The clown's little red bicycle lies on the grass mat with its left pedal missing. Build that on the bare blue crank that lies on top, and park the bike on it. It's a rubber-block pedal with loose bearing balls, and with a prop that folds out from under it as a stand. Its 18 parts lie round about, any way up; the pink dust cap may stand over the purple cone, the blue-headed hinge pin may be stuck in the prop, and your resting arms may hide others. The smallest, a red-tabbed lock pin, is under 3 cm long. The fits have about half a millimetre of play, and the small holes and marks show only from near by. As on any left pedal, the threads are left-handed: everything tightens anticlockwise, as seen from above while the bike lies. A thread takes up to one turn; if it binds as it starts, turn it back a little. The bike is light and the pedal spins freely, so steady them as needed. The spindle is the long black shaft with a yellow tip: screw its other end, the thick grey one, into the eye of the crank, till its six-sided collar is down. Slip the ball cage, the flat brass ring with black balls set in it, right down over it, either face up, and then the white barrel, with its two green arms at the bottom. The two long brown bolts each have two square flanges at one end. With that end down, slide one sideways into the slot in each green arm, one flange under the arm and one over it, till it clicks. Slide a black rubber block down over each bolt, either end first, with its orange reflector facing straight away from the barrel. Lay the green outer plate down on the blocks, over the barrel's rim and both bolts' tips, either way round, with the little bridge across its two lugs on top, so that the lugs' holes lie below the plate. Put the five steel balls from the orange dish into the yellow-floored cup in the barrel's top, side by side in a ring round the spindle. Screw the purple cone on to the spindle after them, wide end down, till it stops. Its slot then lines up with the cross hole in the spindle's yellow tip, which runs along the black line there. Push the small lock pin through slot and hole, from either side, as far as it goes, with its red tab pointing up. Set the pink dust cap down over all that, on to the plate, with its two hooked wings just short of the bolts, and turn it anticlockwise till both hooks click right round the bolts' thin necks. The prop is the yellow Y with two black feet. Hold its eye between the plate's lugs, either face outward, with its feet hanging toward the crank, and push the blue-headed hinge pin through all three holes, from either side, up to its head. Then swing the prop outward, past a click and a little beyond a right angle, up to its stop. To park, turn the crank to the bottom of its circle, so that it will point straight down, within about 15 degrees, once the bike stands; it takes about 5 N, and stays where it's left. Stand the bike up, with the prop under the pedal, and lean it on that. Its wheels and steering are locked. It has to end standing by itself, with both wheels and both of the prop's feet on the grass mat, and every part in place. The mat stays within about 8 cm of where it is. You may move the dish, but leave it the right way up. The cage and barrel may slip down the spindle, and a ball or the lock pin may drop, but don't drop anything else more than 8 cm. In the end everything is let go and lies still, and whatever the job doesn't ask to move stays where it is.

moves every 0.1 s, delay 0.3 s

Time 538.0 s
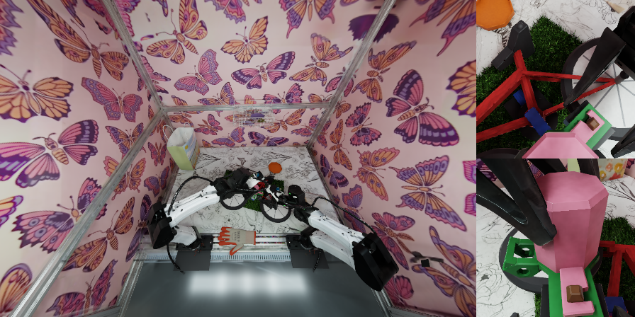C550 R530681331410527535536501593058 L522670336563570533545501411040

hold
hold
R503503496498499499500 L500501500
R507506492496498498500 L501500499
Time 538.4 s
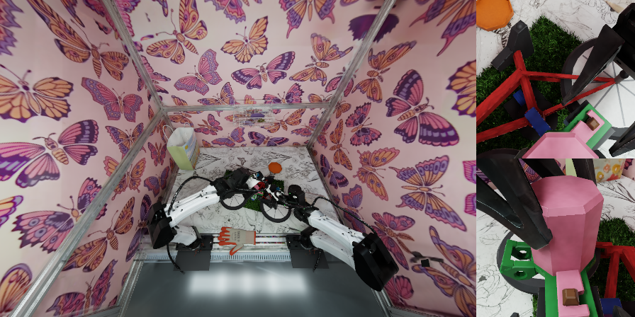C550 R530680332411527536537500593058 L522670336563570533544502410040

R513505490496498498500
R517503489497498499500
R522510486492499495500 L498500503500493500490
R525520482487499492500 L497500506500486500490
R530526479482500487500 L496500507500480500490
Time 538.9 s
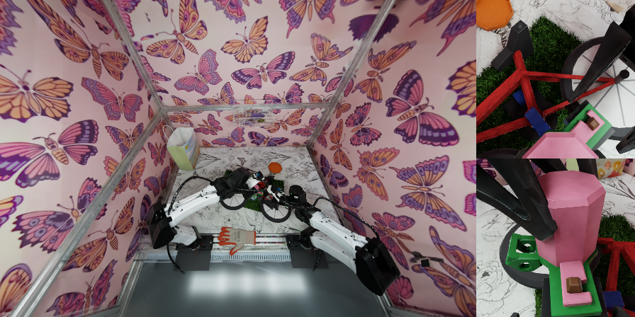C550 R532680331411529536537501593058 L522670336563570533544502410040

R534527479480502485500 L495501506500477500490
R536524479479503483505 L495501505500476500490
R537523479478504483505 L496501504500476500490
R538523479478504482505 L496501503500476500490
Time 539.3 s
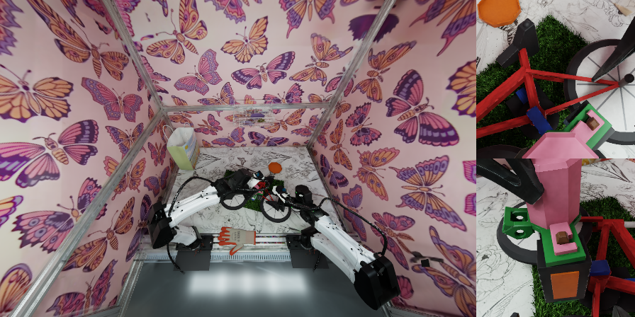C550 R539681329414535537541503591058 L522670336561571536550501413040

R539524479477505482500 L497501502500476500490
R540526480476506482500 L498501502499476500490
R540525481476507482500 L498501501499476500490
R541523481477508482505 L498501501499482499490
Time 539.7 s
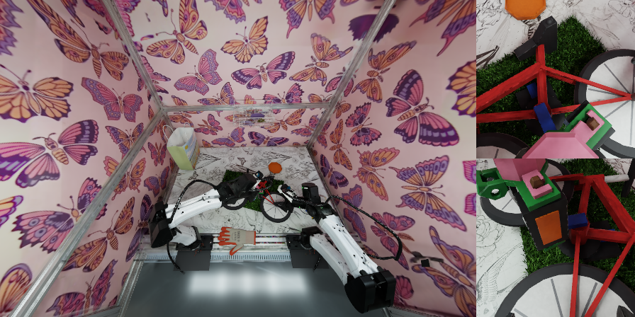C550 R552683327426555538551509586064 L522670336551570549568502426040

R541521482478508481505 L498501501499488499490
R542521482478508481500 L498501500499493499490
R542520482477509482500 L499501500499496500490
R542520482477509482500 L499501499499497500490
